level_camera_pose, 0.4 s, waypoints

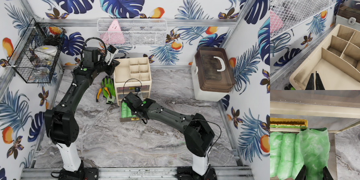R 38 827 441, 4 81 58, 99 -12 9, 26. L -93 649 615, 64 44 63, 69 4 -72, 5. Camera 944, 1 83 56, 100 -1 0
R509707360504581558599488509026 L477662404564544563569504428005

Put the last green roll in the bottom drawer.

R509717362504581558599489509020 L476669403562550560570499428005
